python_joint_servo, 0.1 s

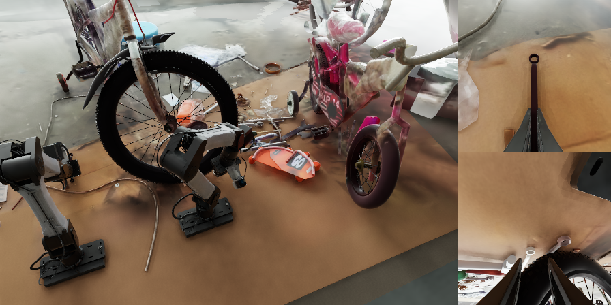R joints -58 67 38 -59 -16 108, 127 -345 62, 25 14 -96, -25 97 8, 41. L joints -1 104 40 18 0 -1, 417 225 8, 70 -1 -72, -1 -100 1, 9. Camera -598 -82 989, 64 -26 -73, -37 -93 0
right.servo_j([-1.020, 1.173, 0.655, -1.038, -0.286, 1.882])
right.gripper.move(0.041)
left.servo_j([-0.010, 1.824, 0.702, 0.323, 0.004, -0.011])
left.gripper.move(0.009)

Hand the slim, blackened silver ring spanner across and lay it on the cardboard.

right.servo_j([-1.051, 1.131, 0.641, -1.027, -0.287, 1.624])
right.gripper.move(0.042)
left.servo_j([-0.013, 1.814, 0.729, 0.254, 0.001, -0.011])
left.gripper.move(0.000)
